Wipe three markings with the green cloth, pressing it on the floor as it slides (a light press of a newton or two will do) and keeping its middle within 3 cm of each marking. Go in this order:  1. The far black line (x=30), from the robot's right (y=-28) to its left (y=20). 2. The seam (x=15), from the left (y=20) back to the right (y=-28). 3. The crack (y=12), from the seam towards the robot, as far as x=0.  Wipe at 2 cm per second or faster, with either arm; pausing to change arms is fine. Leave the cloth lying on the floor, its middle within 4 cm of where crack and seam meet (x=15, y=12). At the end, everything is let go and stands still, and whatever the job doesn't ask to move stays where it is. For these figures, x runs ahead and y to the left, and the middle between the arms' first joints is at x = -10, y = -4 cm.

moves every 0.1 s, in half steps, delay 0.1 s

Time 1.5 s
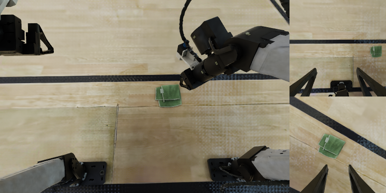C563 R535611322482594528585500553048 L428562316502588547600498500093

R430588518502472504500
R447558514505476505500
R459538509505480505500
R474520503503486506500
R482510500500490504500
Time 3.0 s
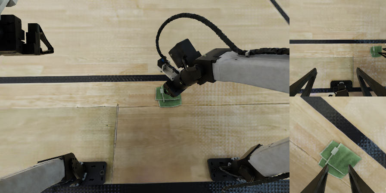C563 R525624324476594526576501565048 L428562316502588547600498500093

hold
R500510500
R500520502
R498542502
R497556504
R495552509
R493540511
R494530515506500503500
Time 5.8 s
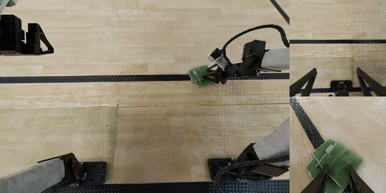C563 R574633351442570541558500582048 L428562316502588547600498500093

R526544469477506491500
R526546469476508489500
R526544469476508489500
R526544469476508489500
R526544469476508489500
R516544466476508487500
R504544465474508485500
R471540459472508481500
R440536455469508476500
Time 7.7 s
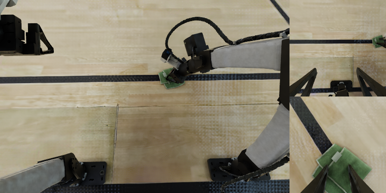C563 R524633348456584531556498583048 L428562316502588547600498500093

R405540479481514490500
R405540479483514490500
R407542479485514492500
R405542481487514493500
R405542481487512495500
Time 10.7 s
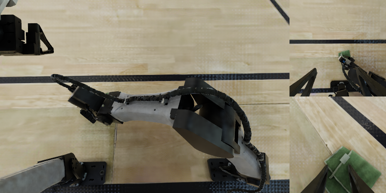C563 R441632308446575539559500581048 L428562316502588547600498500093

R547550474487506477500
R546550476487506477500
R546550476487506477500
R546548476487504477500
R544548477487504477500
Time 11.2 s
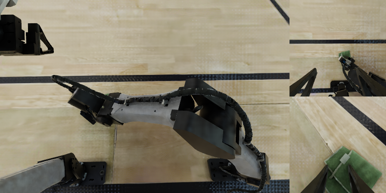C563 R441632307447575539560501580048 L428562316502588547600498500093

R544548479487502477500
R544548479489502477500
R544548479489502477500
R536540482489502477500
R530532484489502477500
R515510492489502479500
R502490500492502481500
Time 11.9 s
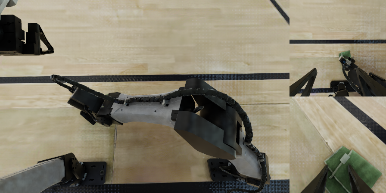C563 R442632306450578537560500580048 L428562316502588547600498500093

R496466502494502487500
R495440505497502494500
R497426506
R493418511503504506500
R494434521505504509500
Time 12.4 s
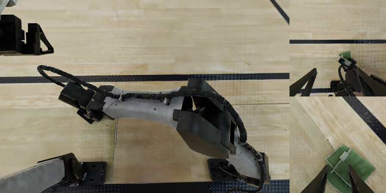C563 R443629305458584533559498581048 L428562316502588547600498500093

R493448529505504511500
R492456535508504515500
R493464539508504515500
R490462537508504515500
R488454538508502515500
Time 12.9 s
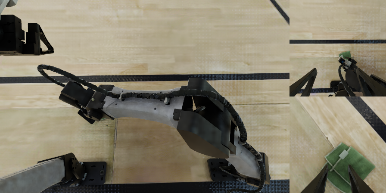C563 R444631305459585532560498580048 L428562316502588547600498500093

R484448532510502517500
R483450528510502515500
R483450526510502515500
R483448526510502515500
R485452526508502513500
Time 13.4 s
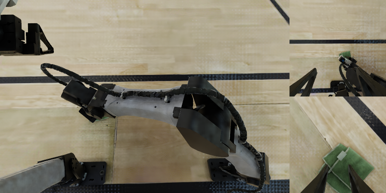C563 R443630307457584533559499580048 L428562316502588547600498500093

R488456522507502511500
R492464515505502507500
R491474507505500505500
R494486503
R498496500
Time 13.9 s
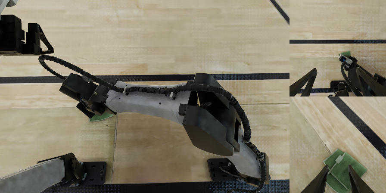C563 R442624310453581536560500580048 L428562316502588547600498500093

hold
hold
hold
R502510500
R504520500
R506538501
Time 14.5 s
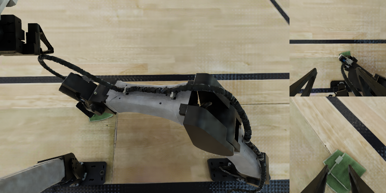C563 R442624310453580536560499580048 L428562316502588547600498500093

R510558499498500496500
R514568496497500494500
R514568496495500495500
R512574499495500495500
R512582497495500493500
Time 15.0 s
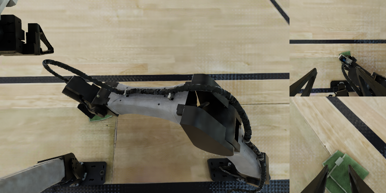C563 R442627310451579537560500580048 L428562316502588547600498500093

R519586494495500491500
R529592490493500489500
R539590485492500485500
R540576483490500485500
R531558488493500489500
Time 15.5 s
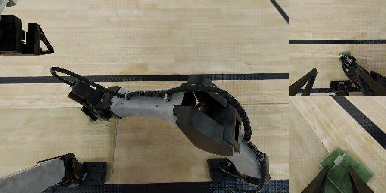C563 R443632310451579537560500580048 L428562316502588547600498500093

R529554489493500489500
R529554489492500487500
R529552489492500487500
R529552489492500487500
R529552489492500487500
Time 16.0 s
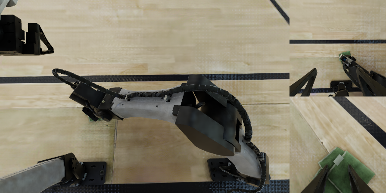C563 R443632310450578537560500580048 L428562316502588547600498500093

R529552489492500487500
R527550489490500485500
R527548489490500485500
R525546489490500485500
R525544491492500487500
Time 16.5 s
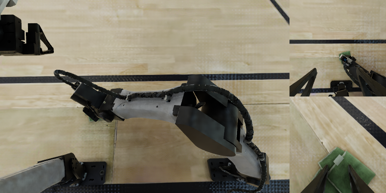C563 R443633310449578538560501580048 L428562316502588547600498500093

R525544491492500487500
R523542491492500487500
R523542491492500487500
R523542491492502485500
R535542492492502485500
R548542494492500483500
R582542496487500479500
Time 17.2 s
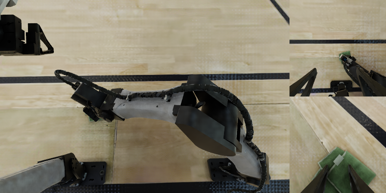C563 R444633310448577537560502580048 L428562316502588547600498500093

R615544498485500474500
R641544501482500470500
R650544504482500468500
R653544496482500468500
R654542488482498466500
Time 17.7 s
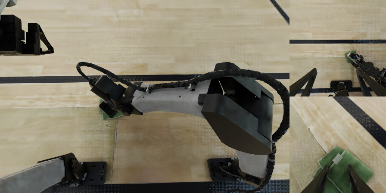C563 R463633312453582533561503579048 L428562316502588547600498500093

R654542478482496468500
R656542473482496468500
R655540469482496468500
R655538469482496470500
R655538467480496470500
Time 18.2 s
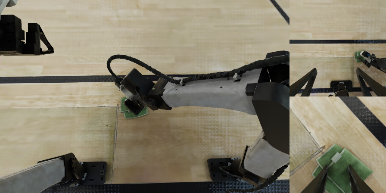C563 R488633312460587529561502579048 L428562316502588547600498500093

R657536467481496472500
R657534465483496472500
R657534463483494474500
R657532461485494476500
R655532461485494478500
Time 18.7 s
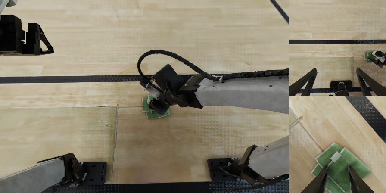C563 R513633312464590526562503578048 L428562316502588547600498500093

R654532459488494481500
R652530460488492483500
R650530458490492487500
R648530458493492491500
R644530459498490496500
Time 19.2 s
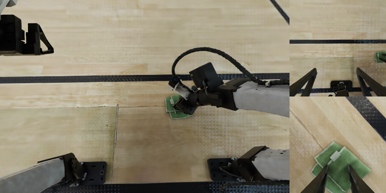C563 R539633311462588527564503577048 L428562316502588547600498500093

R640530461500490502500
R636530462507488509500
R630530462512488515500
R620528461517486520500
R610528463519486522500
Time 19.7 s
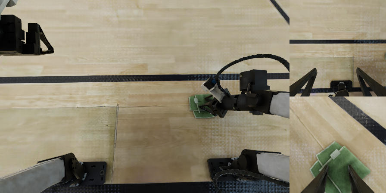C563 R568633311450577540566504575048 L428562316502588547600498500093

R577524469514482514500
R555524473506484501500
R533528474496486486500
R525528477491492479500
R520528480487494477500
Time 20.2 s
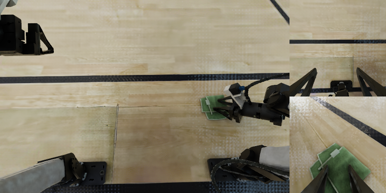C563 R576633309436562545561506579048 L428562316502588547600498500093

R520528483485496480500
R520528483485498480500
R520528483485498480500
R520528483485500480500
R520528483485500480500
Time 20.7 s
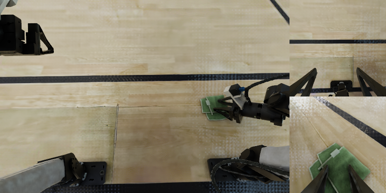C563 R576633309436562544560505580048 L428562316502588547600498500093

R508528485483500480500
R498528484483500478500
R468528486474500465500
R438528485466500454500
R412530486460502448500
R410530493459512444500
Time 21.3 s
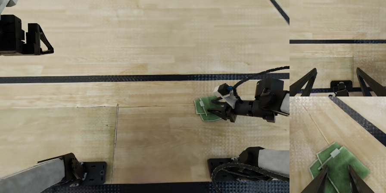C563 R564633307442574534552502585048 L428562316502588547600498500093

R411530499462522448500
R413530498466528452500
R415528498471530459500
R411524497478528466500
R405524493481524474500
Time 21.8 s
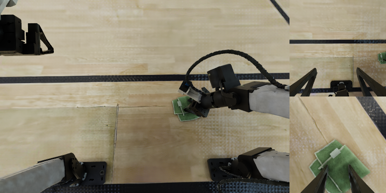C563 R540633310461589524553501585048 L428562316502588547600498500093

R398524488483520480500
R397530480486518484500
R393530479486514488500
R388530477489512491500
R387530477491510495500
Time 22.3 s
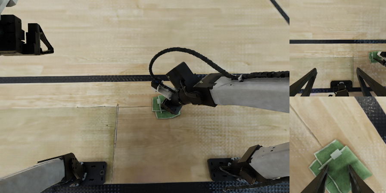C563 R516633311469592524558499581048 L428562316502588547600498500093

R382532476494508499500
R380532476494506501500
R376532476496504502500
R500500500500500500500
R500500500
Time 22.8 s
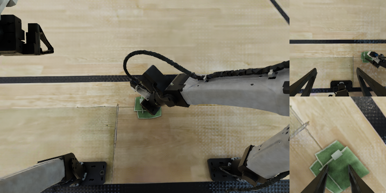C563 R496633312467591526560499580048 L428562316502588547600498500093

R531502492
R529502490
R515502494
R509502495
R509502495
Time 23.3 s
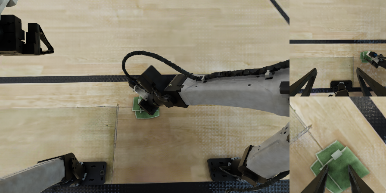C563 R498633311466590526560500580048 L428562316502588547600498500093

R509512495495498493500
R509520495489500489500
R501528494491500489500
R493536493491500491500
R469536490495500495500
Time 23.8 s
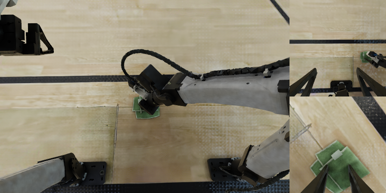C563 R498633311467592523560501580048 L428562316502588547600498500093

R444534487498500498500
R416534486502500500500
R399538478502500504500
R392538475503500506500
R392540471501502506500
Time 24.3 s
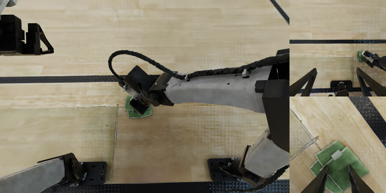C563 R486633312466590527559498580048 L428562316502588547600498500093

R398542470501502506500
R401544467501502506500
R426544469
R444546470496500502500
R466546472494500499500
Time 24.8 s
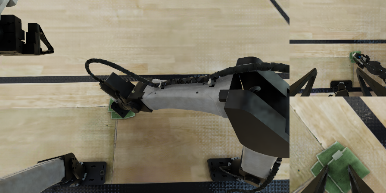C563 R470633311462587532561497579048 L428562316502588547600498500093

R479546474494498499500
R483546474492498499500
R485544474492496497500
R485544474492496497500
R485544474492496497500
R485544474492496497500
R485544474492496497500
R487542461494498499500
R490542451494498501500
R498540420492498497500
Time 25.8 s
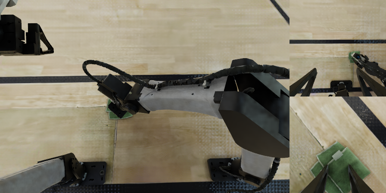C563 R469633311461586534562497578048 L428562316502588547600498500093

R509534390489496493500
R513536355485494490500
R519538337484492488500
R519540337486494488500
R520540343489498489500
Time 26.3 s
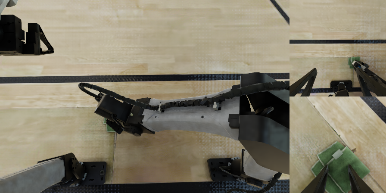C563 R469632292459585534561498579048 L428562316502588547600498500093

R521542353491498489500
R521542358491500491500
R522540385489498489500
R524538411489498489500
R523538437489498489500
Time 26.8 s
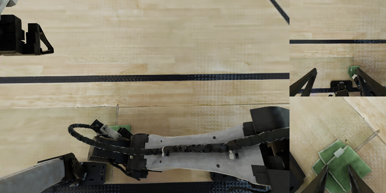C563 R468633272458583536561496579048 L428562316502588547600498500093

R524538451486498488500
R523538455486496488500
R521536457486494488500
R521536457486494488500
R521536457486494488500
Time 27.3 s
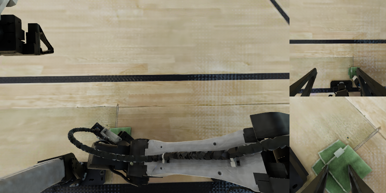C563 R469633271458583537563497578048 L428562316502588547600498500093

R521536457486494488500
R521536457486492488500
R521536469486492486500
R520536480486492486500
R515536510484492484500
R513534541484492484500
R509534575484492484500
R507534606488496485500
R506536618494498487500
R506536616497496488500
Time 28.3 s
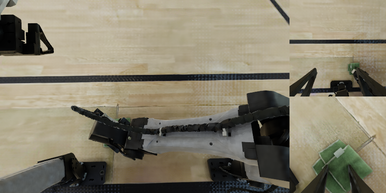C563 R467633287459586531562501579048 L428562316502588547600498500093

R505536610497494492500
R503536610499494494500
R503536596499496494500
R502534580499496494500
R496522547499496494500
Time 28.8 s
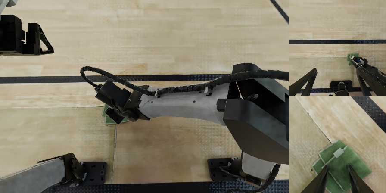C563 R466632308458585530561502580048 L428562316502588547600498500093

R489510524499498494500
R487482508
R484454504
R484416504504500503506
R481382506512500513506
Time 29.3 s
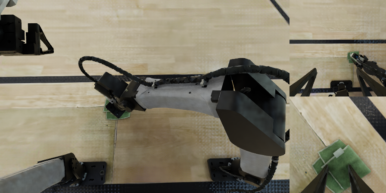C563 R469632308465590526560500580050 L428562316502588547600498500093

R482356504524500533528
R484330504536500552525
R496328498541500558527
R494336497539500556515
R476360501532500549508
